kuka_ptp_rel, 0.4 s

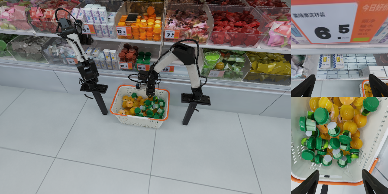R joints 84 115 64 -34 2 -15, 42 -48 347, 4 9 -100, 99 16 5, 78. L joints 41 40 65 -67 34 26, 192 442 686, 83 -2 -55, -2 -100 1, 94. Camera -677 -130 1198, 62 10 -78, 15 -99 -1

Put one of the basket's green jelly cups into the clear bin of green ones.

R: PTP_REL {A1 1.49, A2 10.92, A3 8.69, A4 -0.52, A5 -0.84, A6 -4.02}
R: GRIP(78.5)
